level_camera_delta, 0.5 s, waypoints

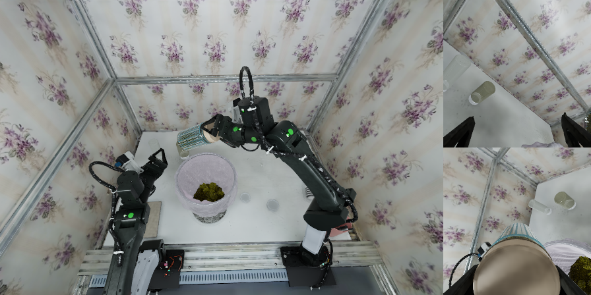R -29 427 430, -77 42 48, 57 79 23, 75. L -254 560 418, 5 10 99, 65 -76 4, 92. Camera 878, 0 77 64, 100 0 0

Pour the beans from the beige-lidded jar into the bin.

R501464484504501511484 L500500500500500500501
